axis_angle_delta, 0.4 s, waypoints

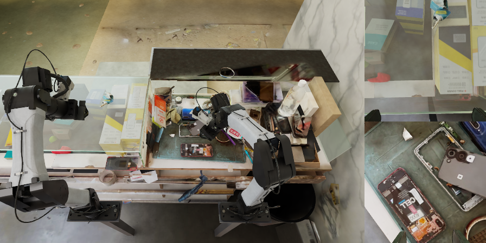R 322 -153 121, 19 37 -91, 80 -59 -7, 47. L 281 354 322, 47 -1 -88, -1 -100 1, 92. Camera -173 -45 938, 56 0 -83, 1 -100 1

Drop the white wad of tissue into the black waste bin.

right position: 4.7 13.1 -4.6; rotation: 0.15 -0.23 0.96 23.6; gripper: 4.8
left position: 0.0 0.0 0.0
